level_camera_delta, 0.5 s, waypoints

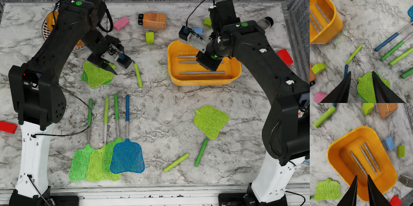R 164 732 438, -19 93 30, 50 -17 85, 21. L -106 761 420, 45 87 -17, -58 14 -80, 45. Camera 850, 2 93 36, 100 -2 0

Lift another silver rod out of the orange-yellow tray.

R572538561508438499501 L539525502500515497501
